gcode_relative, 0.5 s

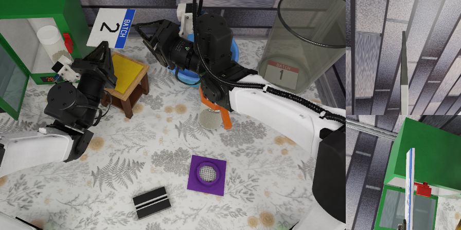R 441 57 301, 58 81 -9, 20 -25 -95, 51. L 436 155 268, 95 -22 24, -19 23 96, 4. Camera -3 -2 709, 49 -2 -87, 0 -100 2

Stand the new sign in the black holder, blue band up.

T1 G91 G1 X0.2 Y-0.3 Z-0.3 A0.0 B0.1 C0.1 S50.0
T2 G91 G1 X0.4 Y0.4 Z-0.8 A0.0 B0.2 C0.1 S0.0
